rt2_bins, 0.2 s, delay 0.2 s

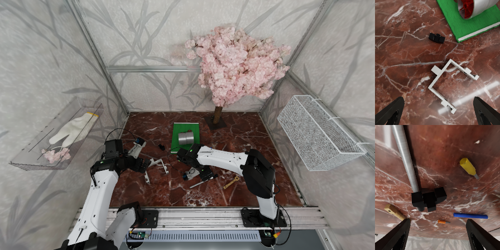R 221 -45 69, 15 -35 -93, 92 39 0, 72. L 251 302 153, 52 -25 -82, -43 -90 0, 96. Camera -54 58 797, 64 0 -77, -1 -100 0

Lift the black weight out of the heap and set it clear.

0 128 128 127 127 127 128 60 128 128 128 128 128 128 0
